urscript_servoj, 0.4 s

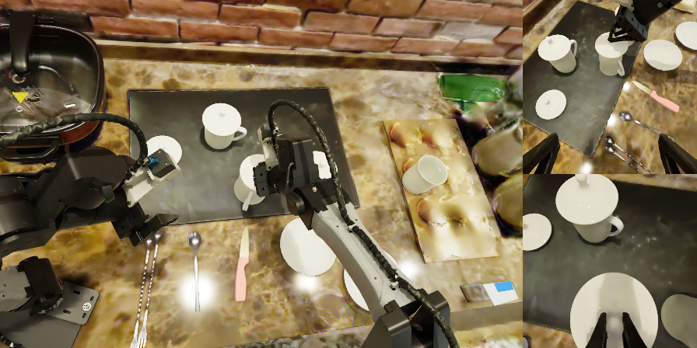R joints 36 100 76 -28 0 0, 375 -39 146, 50 37 -78, 59 -81 0, 16. L joints -42 51 60 -51 0 0, 198 130 259, 55 -50 -67, -67 -74 0, 92. Camera 1 14 862, 45 -7 -89, 25 -95 20
servoj([0.6203, 1.7368, 1.3232, -0.4845, -0.0023, 0.0005]) # right
rq_move(211) # right
servoj([-0.7406, 0.8973, 1.0455, -0.8881, -0.0014, -0.0052]) # left
rq_move(4) # left

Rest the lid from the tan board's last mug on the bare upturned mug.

servoj([0.6208, 1.7383, 1.3093, -0.4695, -0.0003, 0.0036]) # right
rq_move(255) # right
rq_move(0) # left
